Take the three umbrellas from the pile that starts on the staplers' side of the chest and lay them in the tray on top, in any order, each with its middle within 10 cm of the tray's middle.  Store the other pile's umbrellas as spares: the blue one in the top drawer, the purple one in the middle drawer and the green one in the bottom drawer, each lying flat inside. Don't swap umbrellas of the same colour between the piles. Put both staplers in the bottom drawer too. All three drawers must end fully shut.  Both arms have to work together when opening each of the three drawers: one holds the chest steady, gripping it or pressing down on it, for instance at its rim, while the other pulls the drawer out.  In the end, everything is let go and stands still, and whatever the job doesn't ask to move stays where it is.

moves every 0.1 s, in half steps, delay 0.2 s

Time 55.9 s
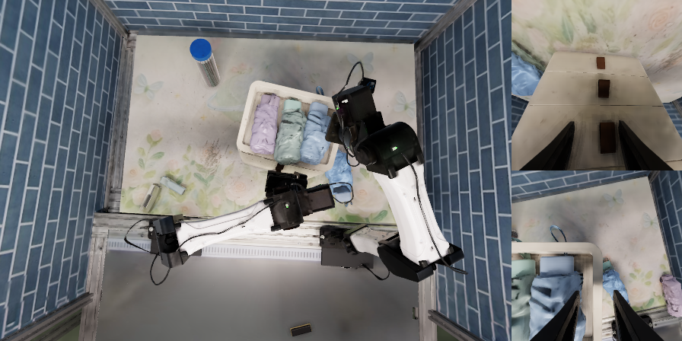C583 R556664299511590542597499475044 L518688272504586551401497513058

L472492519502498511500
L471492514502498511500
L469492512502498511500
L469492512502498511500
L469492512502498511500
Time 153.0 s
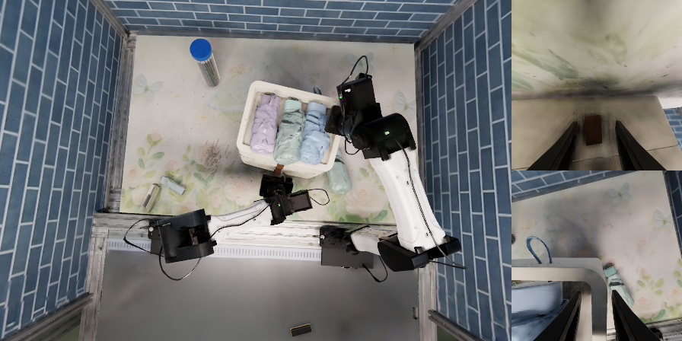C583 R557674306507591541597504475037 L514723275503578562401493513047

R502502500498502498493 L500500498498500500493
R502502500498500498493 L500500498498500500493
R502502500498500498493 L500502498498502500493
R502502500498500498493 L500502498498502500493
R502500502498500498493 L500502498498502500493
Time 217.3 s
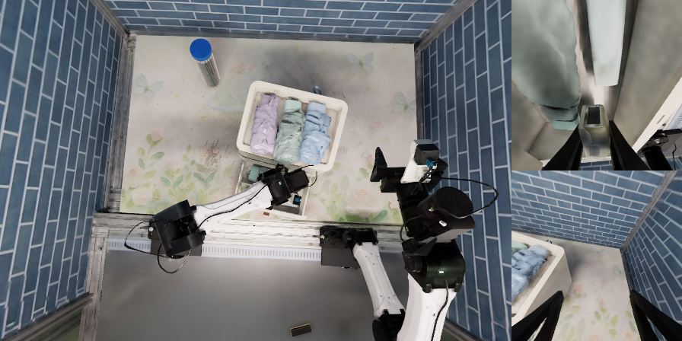C583 R583648281507543590599483500088 L501720254489599500475497403032

L498538500498496498490
L496534497
L496532497498494502490
L495530497
L491528496498494502490
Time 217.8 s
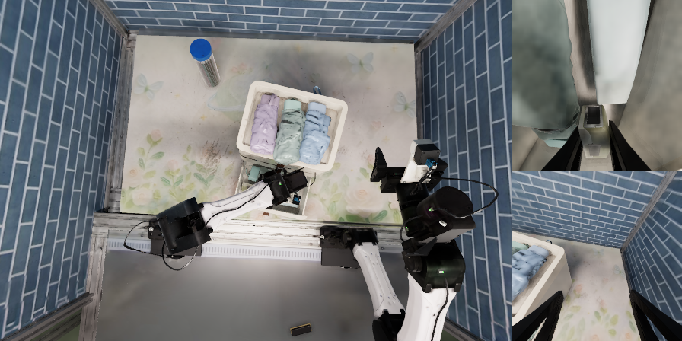C583 R583648281507543590599483500088 L502727254489599500475498403032

L487526495497494504490
L489522496498494502490
L491518496498494502490
L491514496498494502490
L493512496498494502490
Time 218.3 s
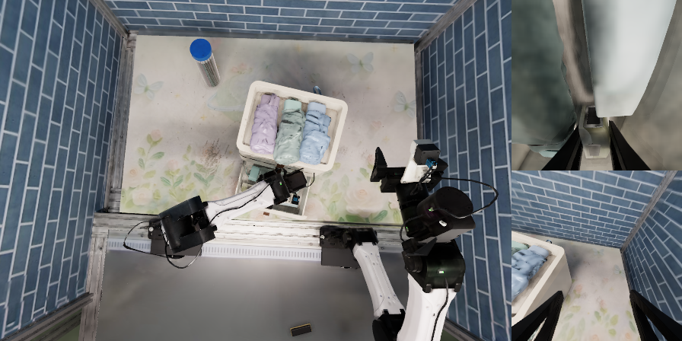C583 R583648281507543590599483500088 L502729254488599500475497403032

L493512496498494502490
L493512496498494500490
L493510496
L493510496
L493510496
L493510496
L493506496
L496504497
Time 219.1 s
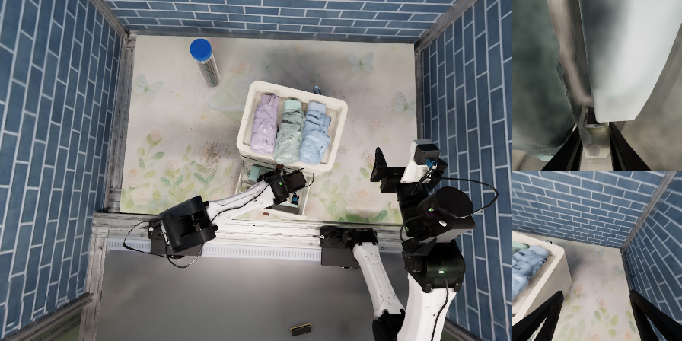C583 R583648281507543590599483500088 L501730254488599500475497403032

L496504497
L496504497
L496504497
L496504497
L496504497
L496504497
L497504495
L495504495
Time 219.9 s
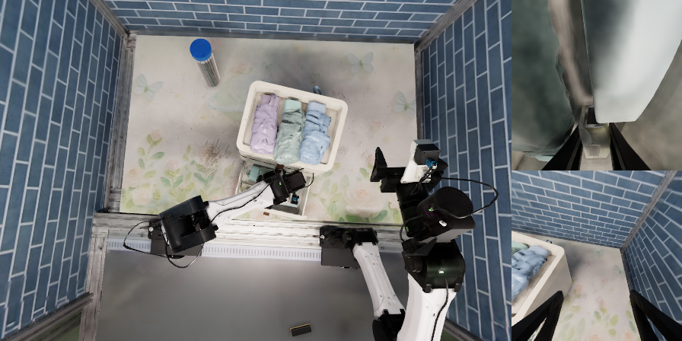C583 R583648281507543590599483500088 L501730254488599500476497403032

L496504497
L496504497
L497506495
L496506497
L496504497498500502515
L497504495498500502515
L496504497498500502514
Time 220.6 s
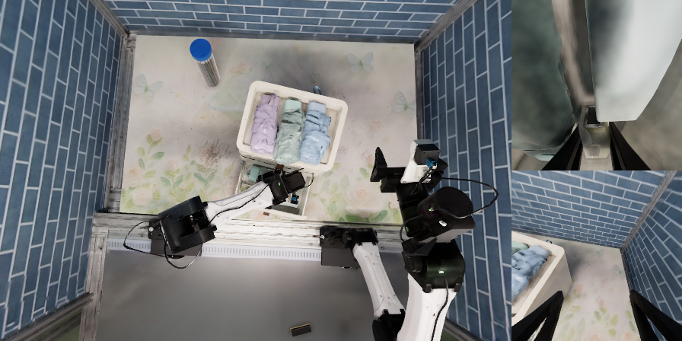C583 R583648281507543590599483500088 L501730254489599500477498403032

hold
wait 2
L494490499497502504500
L487480495496504507500
L483452495498504510500
L481424494498506510500
